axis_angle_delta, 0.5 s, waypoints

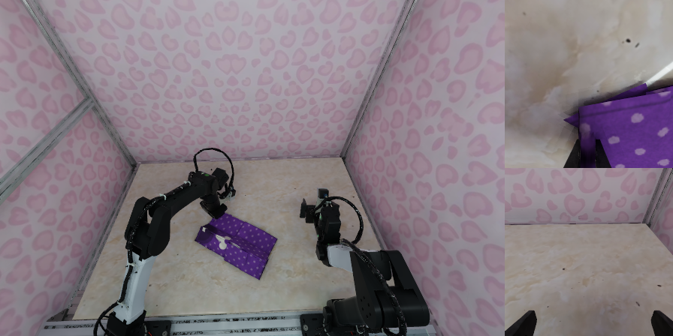R 391 -324 117, 95 -11 -29, -10 -99 4, 94. L 400 89 19, 0 -2 -100, -70 -71 1, 11. Camera -67 -64 832, 67 -1 -74, -3 -100 -2

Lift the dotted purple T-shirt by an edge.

right position: 0.0 0.0 0.0
left position: -1.5 -0.6 9.1; rotation: 0.28 -0.94 -0.20 16.9; gripper: 0.0
